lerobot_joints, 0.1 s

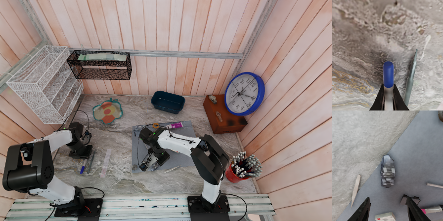R joints 49 104 71 -58 1 -83, 209 -64 54, -1 -2 -100, 73 68 -2, 54. L joints 10 93 48 -46 0 11, 241 348 16, -2 0 -100, -2 -100 0, 12. Camera -105 -59 853, 64 -5 -77, -3 -100 4
{"right_j1.pos": 49.4, "right_j2.pos": 104.4, "right_j3.pos": 70.9, "right_j4.pos": -57.6, "right_j5.pos": 0.7, "right_j6.pos": -83.3, "right_grip.pos": 59, "left_j1.pos": 10.3, "left_j2.pos": 92.9, "left_j3.pos": 48.1, "left_j4.pos": -46.1, "left_j5.pos": 0.2, "left_j6.pos": 11.2, "left_grip.pos": 13}

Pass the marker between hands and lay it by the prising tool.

{"right_j1.pos": 50.2, "right_j2.pos": 105.5, "right_j3.pos": 69.1, "right_j4.pos": -54.6, "right_j5.pos": 0.5, "right_j6.pos": -81.6, "right_grip.pos": 59, "left_j1.pos": 10.0, "left_j2.pos": 92.4, "left_j3.pos": 48.1, "left_j4.pos": -46.1, "left_j5.pos": 0.1, "left_j6.pos": 10.9, "left_grip.pos": 29}
